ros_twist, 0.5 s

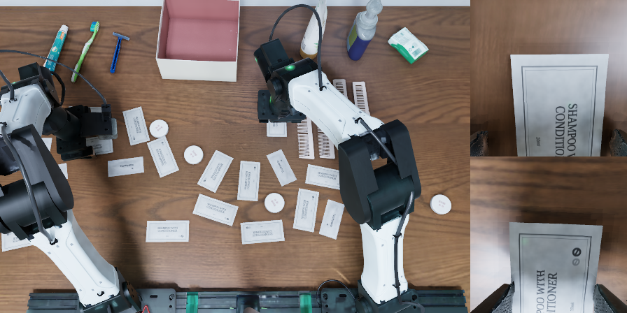R 429 -73 33, 18 0 -98, 0 -100 0, 46. L 365 371 14, 4 -17 -99, -98 -18 -1, 69. Camera 30 35 891, 32 -1 -95, 0 -100 1

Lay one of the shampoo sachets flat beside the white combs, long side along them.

right_twist: {linear: {x: 0.000, y: -0.001, z: -0.007}, angular: {x: 0.00, y: -0.01, z: 0.00}}
right_gripper: {position: 0.041}
left_twist: {linear: {x: 0.000, y: 0.000, z: 0.000}, angular: {x: 0.00, y: 0.00, z: 0.00}}
left_gripper: {position: 0.068}
